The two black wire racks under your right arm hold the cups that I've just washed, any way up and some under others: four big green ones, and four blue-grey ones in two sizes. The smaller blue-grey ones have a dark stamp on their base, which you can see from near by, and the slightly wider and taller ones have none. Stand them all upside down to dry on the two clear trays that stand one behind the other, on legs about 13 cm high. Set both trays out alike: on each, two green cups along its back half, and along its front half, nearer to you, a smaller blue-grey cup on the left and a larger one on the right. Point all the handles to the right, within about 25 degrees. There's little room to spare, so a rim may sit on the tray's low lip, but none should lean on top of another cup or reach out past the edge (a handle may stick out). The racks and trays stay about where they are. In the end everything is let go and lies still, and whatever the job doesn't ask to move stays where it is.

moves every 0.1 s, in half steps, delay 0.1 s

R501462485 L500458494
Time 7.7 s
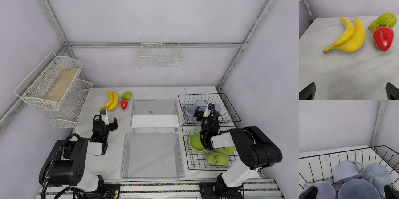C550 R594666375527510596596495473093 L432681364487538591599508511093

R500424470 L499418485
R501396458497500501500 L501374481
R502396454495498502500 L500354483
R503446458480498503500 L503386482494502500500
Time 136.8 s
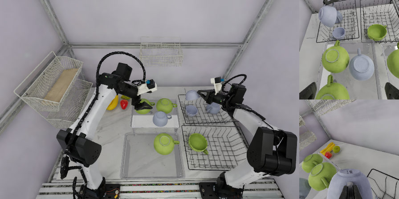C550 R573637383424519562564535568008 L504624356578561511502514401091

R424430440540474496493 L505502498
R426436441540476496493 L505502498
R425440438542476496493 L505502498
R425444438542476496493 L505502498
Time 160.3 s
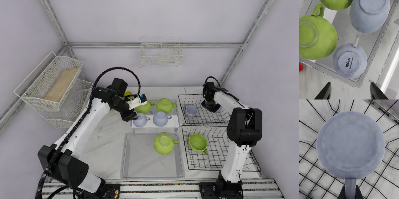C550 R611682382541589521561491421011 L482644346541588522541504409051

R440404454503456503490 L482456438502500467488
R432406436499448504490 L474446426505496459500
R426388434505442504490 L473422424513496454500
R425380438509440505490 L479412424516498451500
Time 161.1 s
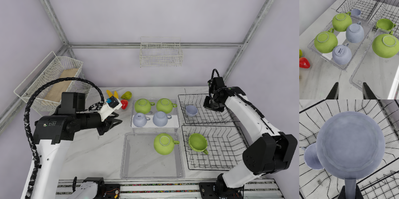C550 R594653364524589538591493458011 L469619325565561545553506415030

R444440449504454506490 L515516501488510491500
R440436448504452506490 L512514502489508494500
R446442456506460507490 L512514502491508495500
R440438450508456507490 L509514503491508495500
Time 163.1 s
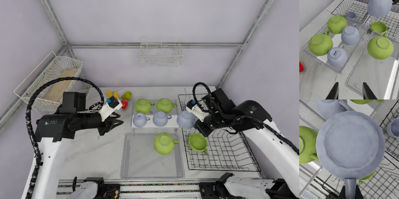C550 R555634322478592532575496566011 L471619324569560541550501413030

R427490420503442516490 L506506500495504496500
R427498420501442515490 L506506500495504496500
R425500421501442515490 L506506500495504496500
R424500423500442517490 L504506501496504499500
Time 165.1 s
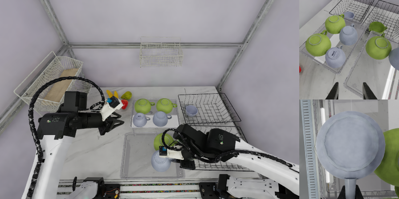C550 R529653291462592501503501600011 L471620324570560539548499413030

R480494486501492515490
R478486490500494517490
R477478492502494518490
R477474492502494518490
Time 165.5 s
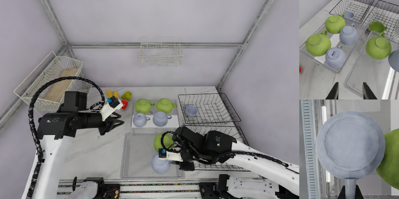C550 R529656290463593499502502600011 L471620324570560539548499413030

R477474492502494518490
R477474492502494518490
R477474492502494518490
R479474492502494518490
R479474492502494518490
R482476491501496515490
R485480490499496515490
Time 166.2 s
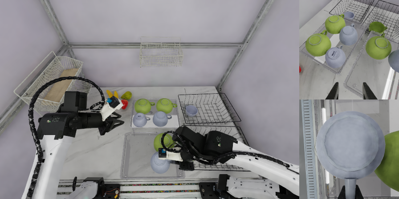C550 R528655290461592500502501600011 L471620324570560539548499413030

R485482490500496513490
R485482490500496513490
R486482491500496513490
R486482491498496512490
R486482491498496512490
R486482491498496512490
R486482491498496512490
R488482491498496512490
R489484490498496512490
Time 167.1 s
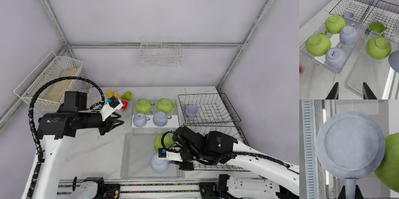C550 R528655290460592500502500600011 L471620324570560539548499413030

R490486492499496508490
R492490493500498506490
R492492493498498506490
R493492495
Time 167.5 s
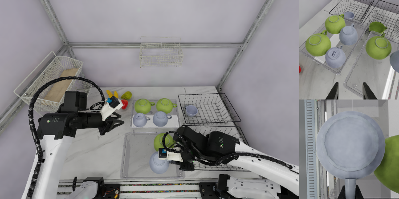C550 R527653289458591500501500600011 L471620324570560539548499413030

R493494495
R493494495
R496504494502496507490
R498516495503496510490
R500524496503496510490
R496522499505496510490
R489516500504496512490
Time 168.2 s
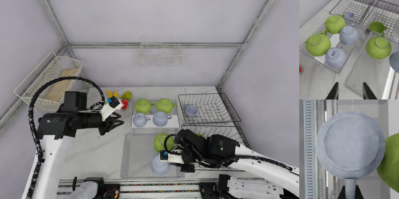C550 R528657289457590500500500600011 L471620324570560539548499413030

R487514501504496512490
R487510501505496510490
R487508501503496510490
R487506500501498509490
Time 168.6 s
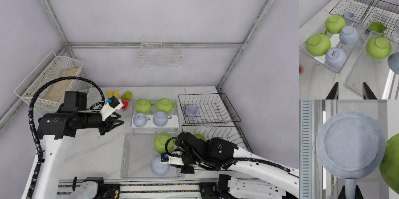C550 R528661289455589501499498600011 L471620324570560539548499413030

R491508501500498506490
R494506498
R496506499
R499506497
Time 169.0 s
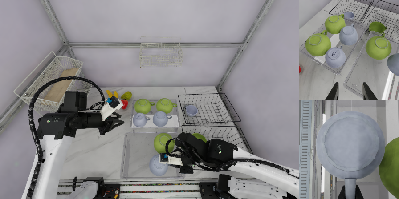C550 R527662289452588502498497600011 L471620324570560539548499413030

R499504497
R499504497500500500517
R499504497500500500517
R501504498500500500515
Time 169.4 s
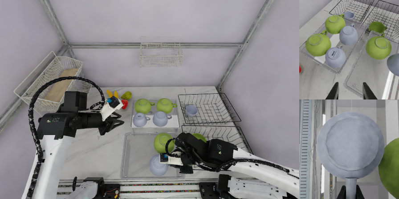C550 R527661289452587502498497600019 L471620324570560539548499413030

R505508498
R506508496
R508510496
R514488497
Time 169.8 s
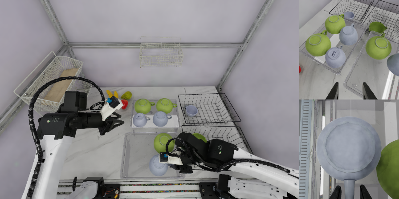C550 R526661289450587503498496600027 L471620324570560539548499413030

R522466499
R533452510498502495500
R541442522498502495500
R554464539497504490500
R563486549496504488500
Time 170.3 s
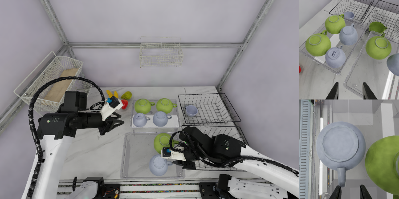C550 R528654292449586505500495600027 L471620324570560539548499413030

R556502540495500485500
R551510540494498487500
R547512545494498487500
R550512555495500490500
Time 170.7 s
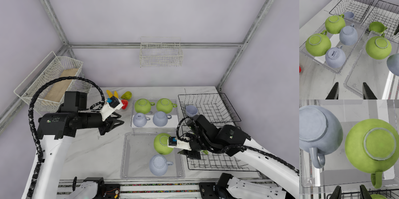C550 R537653303453588509506493600027 L471620324570560539548499413030

R549514557495500490500
R547514556495498492500
R546516555495498492500
R546516555495498492500
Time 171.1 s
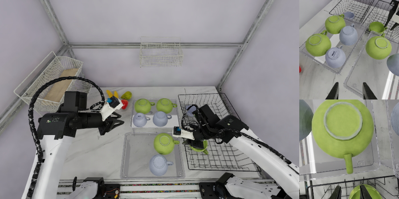C550 R545655316457590512511492599027 L471620324570560539548499413030

R546518555496500492500
R543518556496500494500
R542520560496500494500
R541520567498502495500
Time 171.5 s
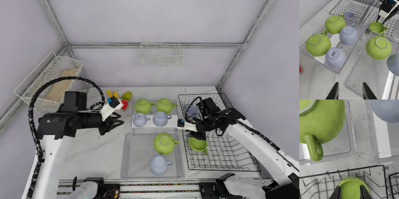C550 R552658326461591513514492599027 L471620324570560539548499413030

R540520566
R542522565500502496500
R541522567500502496500
R540524566498504495500
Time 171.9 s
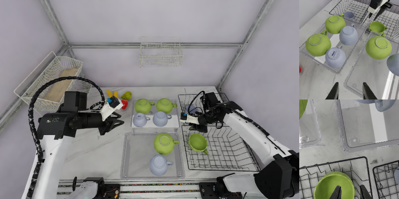C550 R559662338464592515517490598027 L471620324570560539548499413030

R543526567498504495500
R545530568498506493500
R546532566498506493500
R548534567498506493500
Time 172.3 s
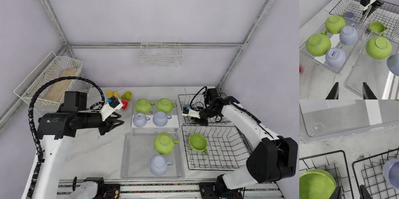C550 R565666348466592517520489597027 L471620324570560539548499413030

R548536567496506492500
R547534562496506492500
R535526543496504492500
R531524531496504492500
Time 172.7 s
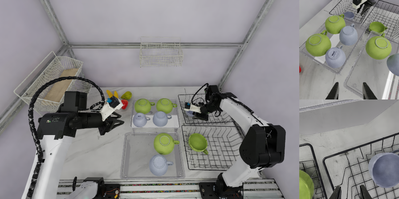C550 R571671360469593520524487596027 L471620324570560539548499413030

R527522525496504494500
R529524526494504493500
R528524523493504495500
R523522517493504495500
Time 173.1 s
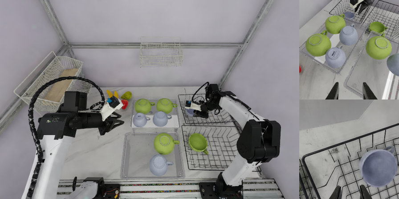C550 R575673366471593522525485596027 L471620324570560539548499413030

R521518512493504495500
R520518510493504495500
R518518509493502495500
R521518508492504497500
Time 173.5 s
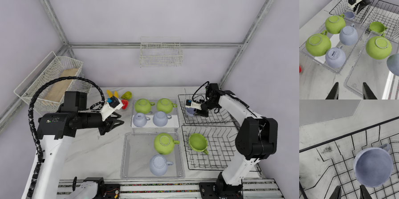C550 R577675370472593523526484595027 L471620324570560539548499413030

R519518507491504497500
R516516502491502497500
R511514498491502497500
R510514491491502497500
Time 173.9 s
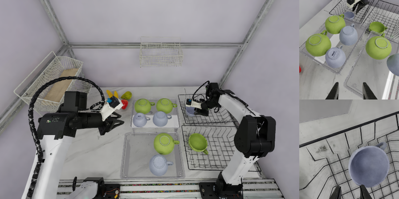C550 R578676372473593524527484595027 L471620324570560539548499413030

R510512491491502497500
R510512491491502497500
R510512491490502498500
R510512491490502498500
R510512491490502498500
R510512491490502498500
R510512491490502498500
R509512488490502498500
R505510487492500499500
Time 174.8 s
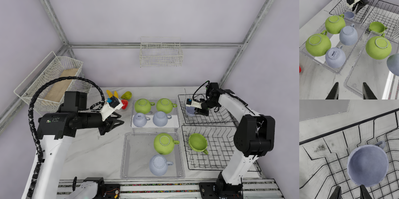C550 R579676372473594523527484595027 L471620324570560539548499413030

R502506490
R501502492
R500502494
R500502494
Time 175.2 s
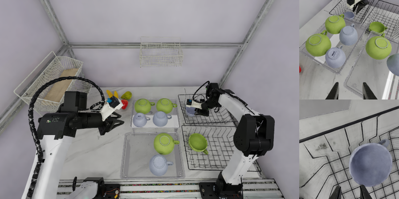C550 R579677371473594521527486595027 L471620324570560539548499413030

R500502494
R500502494
R500502494
R500502494
R500502494
R500502496
R501502496
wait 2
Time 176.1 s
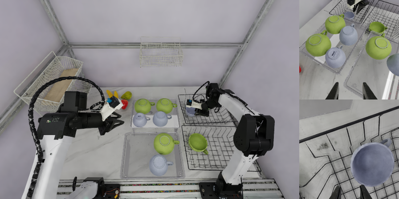C550 R579677371473594520527487595027 L471620324570560539548499413030

hold
R498516506499492504500
R496530511497484508500
R491542514497482509500
R485540512498482510500
R481524510501486509500
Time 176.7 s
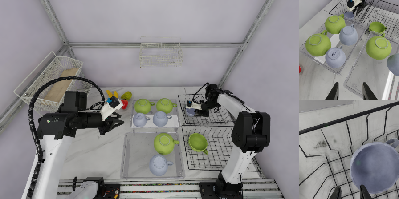C550 R580683372472595516522490597027 L471620324570560539548499413030

R481514512505490508500
R481512512506494507500
R481514512504496506500
R480518508502496505500
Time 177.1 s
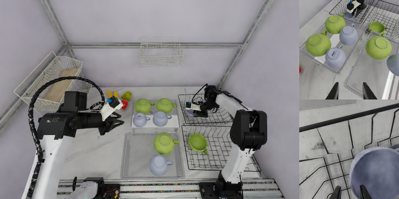C550 R579685373470594515518490598027 L471620324570560539548499413030

R480522503500496506500
R480522503500496506500
R478522502500498506500
R479518499500498506500
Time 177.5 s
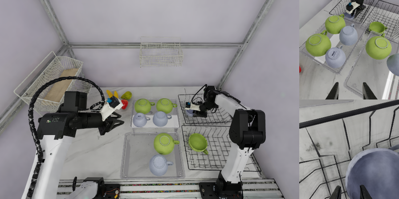C550 R579687374470594516518490598027 L471620324570560539548499413030

R480514497500498506500
R479512494500496506500
R480512490498496506500
R478512490498498506500
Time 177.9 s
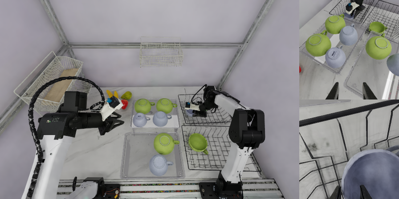C550 R579688375470594517518488598027 L471620324570560539548499413030

R479514488498498506500
R479512488498498506500
R480510490498498506500
R479508492498498506500
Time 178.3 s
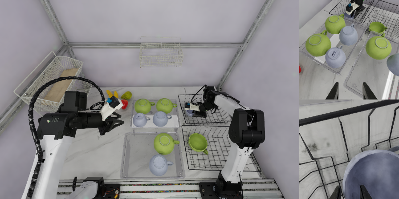C550 R579689375470594517518488598027 L471620324570560539548499413030

R479506492498496506500
R479508492498496506500
R479506492498498506500
R479506492498498506500
R479506492498498506500
R479506492498498506500
R479508492498498506500
R479506492498496506500
R484508492
R486508493
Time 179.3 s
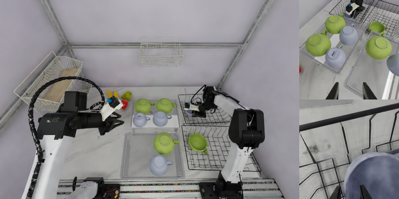C550 R578689375469594517518489598027 L471620324570560539548499413030

R488508493
R488508493
R488508491
R488508493
R488508493
R488508493
R488508491
R488508493499500504473 L512498492486500491540
R490508492499500504473 L523494485475500482540
R493506495499500502490 L534492478462500475540
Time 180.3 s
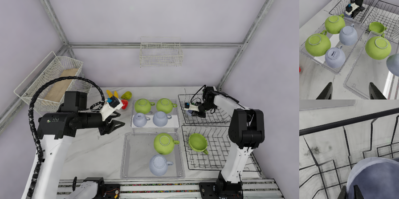C550 R578689375468593517517488598009 L472620324571560538549497413058

R493506491497500503494 L540490472455500471524
R493506491497500501494 L542488468454500470514
R493506491497500501494 L542488467452500469500
R502476490 L542486467452500467500
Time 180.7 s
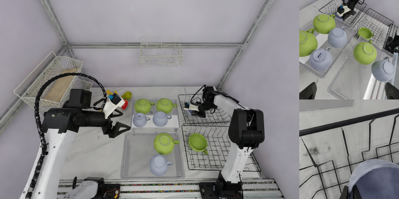C550 R578689375468593517517488598007 L477619322578556527547475416091

R508448490 L542486468454500468500
R509442488 L531488473462500475500
R504416489502500507494 L531494475462500477500
R502398488507500509494 L532496478460500477500
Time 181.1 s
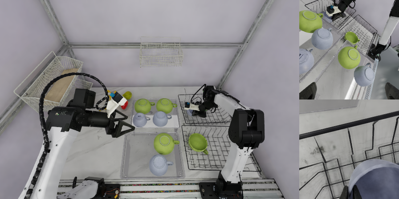C550 R578686373468594513517492598007 L482617318585550518543454422091

R502400488509500510494 L529500479465500479500
R490386481515500516494 L528500481465500479500
R478380473518500521494 L528498481466500477500
R473384469517502523494 L529494479468502477500
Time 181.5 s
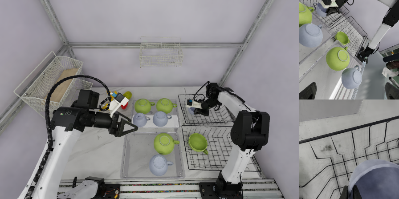C550 R578677371465593513518493598007 L486617316589544511539438432091

R468386460516502525494 L529492479470502478500
R462396452513504528494 L529488479470502476500
R460406447510504529494 L527488478470502476500
R456406445510506531494 L527488478470500476500
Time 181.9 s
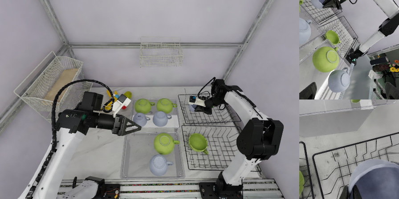C550 R574664367457588520519488597007 L489616314593537505533426441091

R454404447513506535494 L527486480472502479500
R452404446513506535494 L526486482473502479500
R448404444515504535494 L525486486473502479500
R445404446514504537494 L523490485475500480500
